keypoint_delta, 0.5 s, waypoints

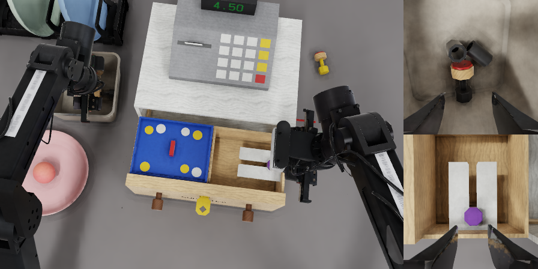R 177 752 161, -33 94 4, 13 0 99, 30. L -226 835 350, 2 97 24, 4 -24 97, 45. Camera 907, 2 96 28, 100 -2 0

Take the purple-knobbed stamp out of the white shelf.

R487539502500499496501499505 L499450501501497506500501497
